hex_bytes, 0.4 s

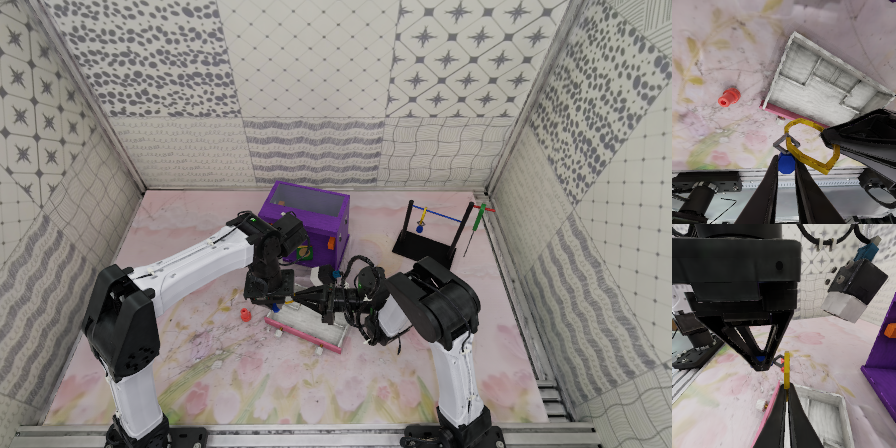R -84 771 403, -100 4 8, 9 8 99, 4. L -132 755 378, 4 100 -7, 100 -4 4, 17. Camera 884, 0 78 63, 100 -1 0

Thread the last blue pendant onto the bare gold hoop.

8007FA7FF802803801FFF7FD7F48078027ED7FADDA
